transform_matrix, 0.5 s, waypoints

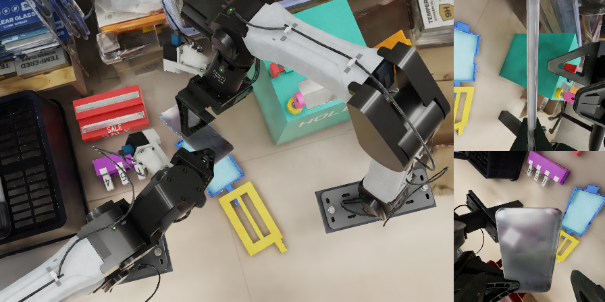R 200 28 295, -40 49 -78, 43 -65 -63, 89. L 136 35 287, 51 -57 -64, 42 -49 77, 7. Camera -8 36 1157, 16 -4 -99, -23 -97 0
right matrix: 0.811 0.426 -0.401 0.200 0.582 -0.651 0.487 0.028 -0.053 -0.629 -0.776 0.295; gripper: 0.089
left matrix: 0.754 0.417 0.508 0.136 0.657 -0.489 -0.573 0.035 0.010 0.766 -0.643 0.287; gripper: 0.007

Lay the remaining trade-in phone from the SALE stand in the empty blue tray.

right matrix: 0.817 0.396 -0.419 0.187 0.571 -0.657 0.492 0.042 -0.080 -0.641 -0.763 0.271; gripper: 0.090
left matrix: 0.755 0.415 0.508 0.136 0.656 -0.491 -0.574 0.035 0.011 0.766 -0.642 0.287; gripper: 0.000
